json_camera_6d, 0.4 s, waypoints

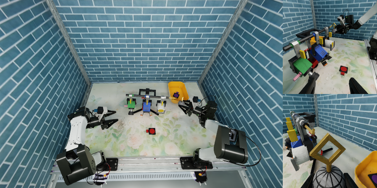R 291 71 838, -81 -39 44, 59 -63 51, 45. L -159 136 702, 93 -19 32, 35 72 -60, 55. Camera 877, 1 -64 -77
{"right": {"position": [0.291, 0.071, 0.838], "rotation": [-0.081, -0.668, -0.740, 0.587, -0.632, 0.506], "gripper": 0.045}, "left": {"position": [-0.159, 0.136, 0.702], "rotation": [0.116, -0.667, -0.735, 0.353, 0.720, -0.597], "gripper": 0.055}}

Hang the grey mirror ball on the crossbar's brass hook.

{"right": {"position": [0.289, 0.063, 0.830], "rotation": [-0.085, -0.636, -0.767, 0.585, -0.655, 0.478], "gripper": 0.000}, "left": {"position": [-0.159, 0.135, 0.702], "rotation": [0.117, -0.666, -0.737, 0.354, 0.721, -0.596], "gripper": 0.055}}
